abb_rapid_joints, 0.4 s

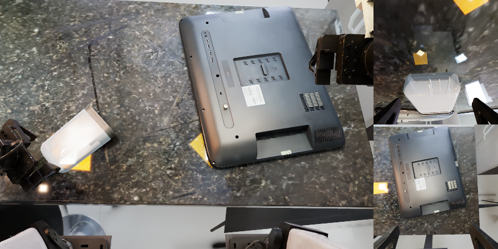R joints -13 76 97 -83 -6 -11, 274 -276 322, 48 -1 -88, -2 -100 0, 95. L joints 33 76 37 -45 25 -98, 211 282 55, 30 -31 -90, 76 65 4, 95. Camera 3 -6 716, 39 -5 -92, -1 -100 5
T_ROB_R: MoveAbsJ [-13.1,76.1,97.4,-83.3,-5.6,-10.9], vmax, fine, tool0;
T_ROB_R: g_MoveTo 94.6;
T_ROB_L: MoveAbsJ [33.5,76.1,36.9,-45.4,25.4,-97.9], vmax, fine, tool0;
T_ROB_L: g_MoveTo 94.6;

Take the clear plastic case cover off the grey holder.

T_ROB_L: MoveAbsJ [34.0,76.4,36.1,-45.9,27.0,-100.0], vmax, fine, tool0;
